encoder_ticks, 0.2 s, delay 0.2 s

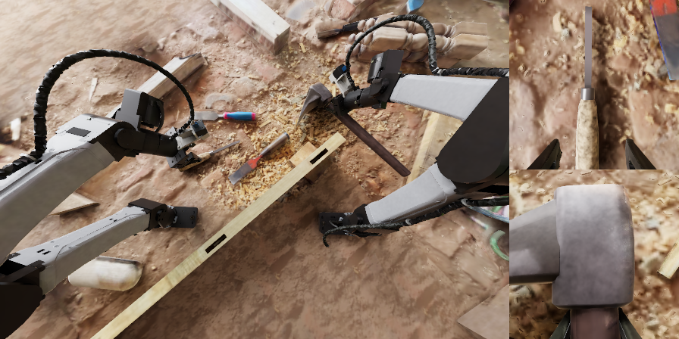R joints -3 111 69 -22 -23 -31, 436 -266 38, 41 37 -83, 57 -82 -8, 35. L joints -12 68 43 -50 18 46, 211 211 92, 17 -35 -92, -87 -48 2, 56. Camera 48 -3 568, 23 3 -97, 4 -100 -2
2014,3314,2828,1796,1789,1695,35,1911,2818,2538,1474,2252,2573,56

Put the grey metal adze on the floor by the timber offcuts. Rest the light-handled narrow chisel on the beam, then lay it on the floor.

1991,3246,2841,1745,1769,1689,0,1956,2813,2496,1503,2274,2636,56
